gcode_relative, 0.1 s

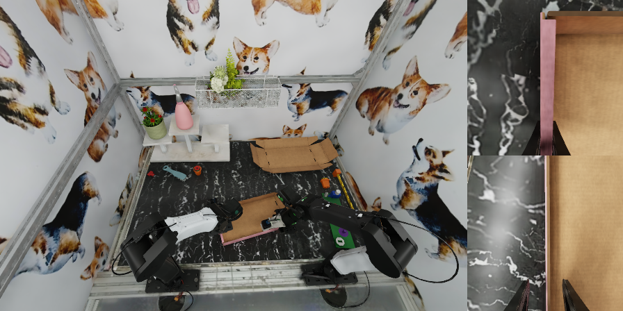R 176 -117 41, -5 40 -92, 97 24 5, 33. L 197 129 27, 25 5 -97, 23 -97 1, 8. Camera -121 78 895, 65 -3 -76, -4 -100 0

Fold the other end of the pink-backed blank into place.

T1 G91 G1 X4.3 Y-10.4 Z0.2 A0.1 B0.6 C-0.3 S33.3
T2 G91 G1 X0.5 Y-0.1 Z-0.1 A0.0 B0.0 C0.0 S0.0
